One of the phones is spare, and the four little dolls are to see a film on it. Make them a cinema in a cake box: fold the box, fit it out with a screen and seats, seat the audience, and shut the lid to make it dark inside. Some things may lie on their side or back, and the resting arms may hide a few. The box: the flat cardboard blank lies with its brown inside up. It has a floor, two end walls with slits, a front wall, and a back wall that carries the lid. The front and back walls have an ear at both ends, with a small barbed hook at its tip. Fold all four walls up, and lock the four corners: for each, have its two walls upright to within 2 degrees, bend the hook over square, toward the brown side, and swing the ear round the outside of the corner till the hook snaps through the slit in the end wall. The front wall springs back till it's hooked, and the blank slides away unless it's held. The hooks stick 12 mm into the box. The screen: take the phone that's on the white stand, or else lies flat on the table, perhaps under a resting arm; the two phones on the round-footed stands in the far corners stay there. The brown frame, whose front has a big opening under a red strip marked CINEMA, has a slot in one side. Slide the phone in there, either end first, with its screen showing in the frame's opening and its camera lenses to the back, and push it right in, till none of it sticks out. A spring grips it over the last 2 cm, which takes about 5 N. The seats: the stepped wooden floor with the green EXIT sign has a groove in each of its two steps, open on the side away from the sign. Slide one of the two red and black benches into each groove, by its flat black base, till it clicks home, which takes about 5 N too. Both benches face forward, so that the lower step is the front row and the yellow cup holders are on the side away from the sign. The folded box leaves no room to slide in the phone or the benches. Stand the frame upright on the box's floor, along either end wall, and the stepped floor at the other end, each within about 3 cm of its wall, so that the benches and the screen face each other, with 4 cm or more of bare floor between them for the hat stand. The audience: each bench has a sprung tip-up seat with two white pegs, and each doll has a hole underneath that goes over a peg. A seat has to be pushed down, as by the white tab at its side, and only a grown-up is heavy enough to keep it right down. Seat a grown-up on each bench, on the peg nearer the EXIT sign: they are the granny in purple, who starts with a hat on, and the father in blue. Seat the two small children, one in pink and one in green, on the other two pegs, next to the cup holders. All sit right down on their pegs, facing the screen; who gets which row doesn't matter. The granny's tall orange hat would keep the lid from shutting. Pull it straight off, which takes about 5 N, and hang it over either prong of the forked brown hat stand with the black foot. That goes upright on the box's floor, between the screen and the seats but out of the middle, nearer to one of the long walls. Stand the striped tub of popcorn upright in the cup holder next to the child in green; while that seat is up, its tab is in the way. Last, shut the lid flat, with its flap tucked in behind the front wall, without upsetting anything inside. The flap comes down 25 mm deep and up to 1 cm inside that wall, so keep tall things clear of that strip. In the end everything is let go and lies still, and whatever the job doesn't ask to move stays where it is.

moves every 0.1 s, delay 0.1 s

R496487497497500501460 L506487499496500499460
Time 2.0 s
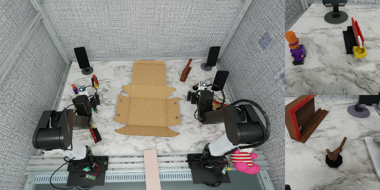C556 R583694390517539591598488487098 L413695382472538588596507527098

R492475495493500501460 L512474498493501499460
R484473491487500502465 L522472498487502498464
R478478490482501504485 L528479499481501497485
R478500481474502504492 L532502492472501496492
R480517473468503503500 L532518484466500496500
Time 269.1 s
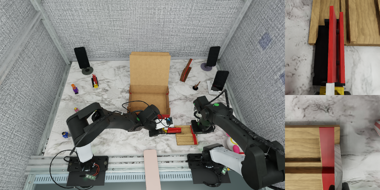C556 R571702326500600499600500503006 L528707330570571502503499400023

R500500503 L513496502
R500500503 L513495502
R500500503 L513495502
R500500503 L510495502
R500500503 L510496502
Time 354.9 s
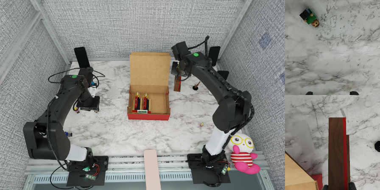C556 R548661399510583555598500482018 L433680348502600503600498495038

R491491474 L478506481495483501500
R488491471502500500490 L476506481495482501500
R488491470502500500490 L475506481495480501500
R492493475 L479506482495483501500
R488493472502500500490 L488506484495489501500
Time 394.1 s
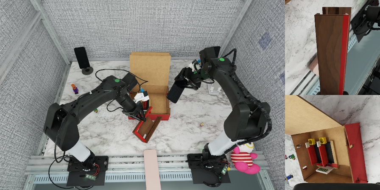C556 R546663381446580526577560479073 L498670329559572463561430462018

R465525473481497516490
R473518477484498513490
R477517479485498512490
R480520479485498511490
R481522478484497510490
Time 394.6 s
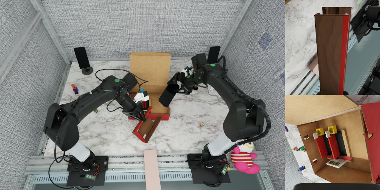C556 R536669377435573519568568473073 L498670329559572463561430462018

R482521478484497509490
R484519479485497508490
R486517479486497508490
R488516479487497507490
R489516479486497507490
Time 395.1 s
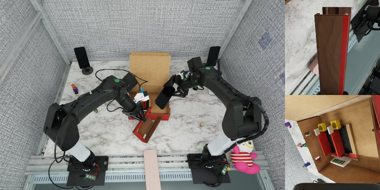C556 R531673376430570515564570470073 L498670329559572463561430462018

R489517479486497506490
R490516479486497506490
R492515479487497505490
R494513480488497504490
R496512480489497504490
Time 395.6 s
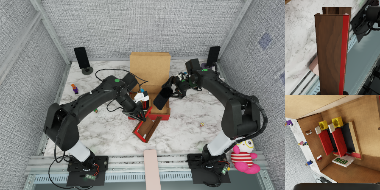C556 R529674376428568513562571468073 L498670329559572463561430462018

R496512480488497504490
R496512480488497503490
R497511480488497503490
R498510482489497503490
R499507485491498502490
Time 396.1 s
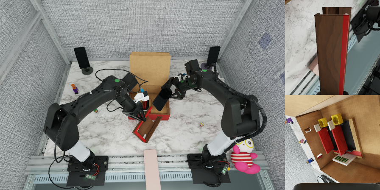C556 R528676373426567508561571465073 L498670329559572463561430462018

R499503490495499501490
R500500495
R500500498
hold
hold
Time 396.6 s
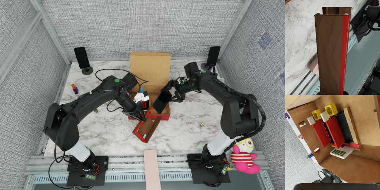C556 R528677371425567504560570462073 L498670329559572463561430462018

hold
R499499499
R498500498501499499490
R496499497
R496499498501499499490
R497499498
R498498498
R499499497
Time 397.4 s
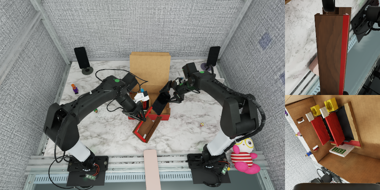C556 R526678369425567502561570463073 L498670329559572463561430462018

R499498497
R500496500503501500490
R500493502504501500490
R500493503504500500490
R500494503504500500490
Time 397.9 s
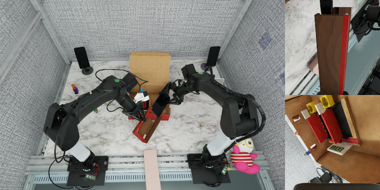C556 R525679367426567500562569462073 L498670329559572463561430462018

R500493503504501500490
R501493504504501500490
R501494504504501500490
R501496504503501500490
R501499503
R501501503
R501501502
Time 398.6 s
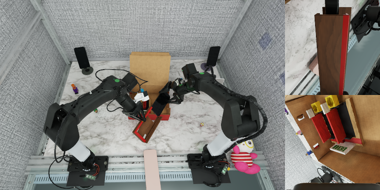C556 R525677368425566503561570464073 L498670329559572463561430462018

R501501501
R501501501
hold
hold
hold
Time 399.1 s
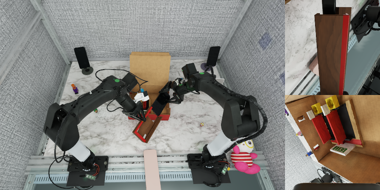C556 R525677368425567503561570463073 L498670329559572463561430462018

hold
R500501499
R500501498
R499501496
R497500495
R496500494
R495499494
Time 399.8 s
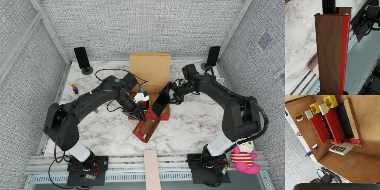C556 R525677367426567503561570463073 L498670329559572463561430462018

R495500494
R495500494
R496500494
R496500494
R496500495
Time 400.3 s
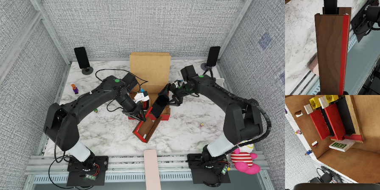C556 R524677364425567503561570463073 L498670329559572463561430462018

R495501494
R496502496
R498501498
hold
hold
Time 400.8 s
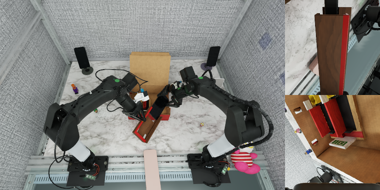C556 R523677363425567503561570463073 L498670329559572463561430462018

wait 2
R498501498
R497501495
R496501492
R496501490
R496501491
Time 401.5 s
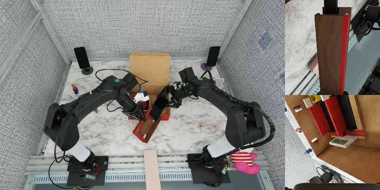C556 R521677361425566503561571464073 L498670329559572463561430462018

R496502492
R497502494
R497502494
R496502494
R497502495
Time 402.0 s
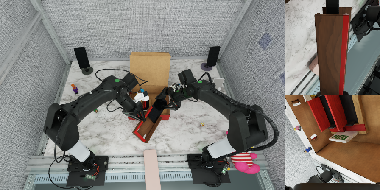C556 R520677358425566503561570464073 L498670329559572463561430462018

R498502497
hold
hold
hold
R497502495
